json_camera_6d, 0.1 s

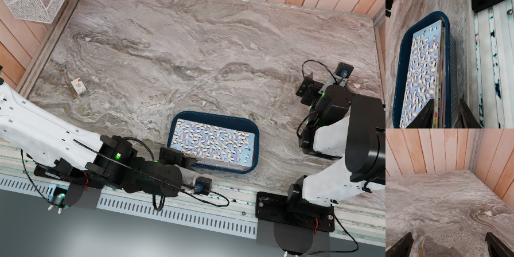R 384 -133 759, 41 -70 59, 91 38 -18, 91. L 0 97 665, 66 -1 75, -14 98 14, 32. Camera 725, 0 -42 -91
{"right": {"position": [0.384, -0.133, 0.759], "rotation": [0.099, -0.610, -0.787, 0.908, 0.379, -0.180], "gripper": 0.091}, "left": {"position": [0.000, 0.097, 0.665], "rotation": [0.738, 0.201, -0.644, -0.144, 0.979, 0.141], "gripper": 0.032}}

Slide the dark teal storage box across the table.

{"right": {"position": [0.384, -0.133, 0.759], "rotation": [0.099, -0.609, -0.787, 0.907, 0.380, -0.180], "gripper": 0.091}, "left": {"position": [0.001, 0.097, 0.679], "rotation": [0.737, 0.194, -0.648, -0.136, 0.981, 0.139], "gripper": 0.030}}
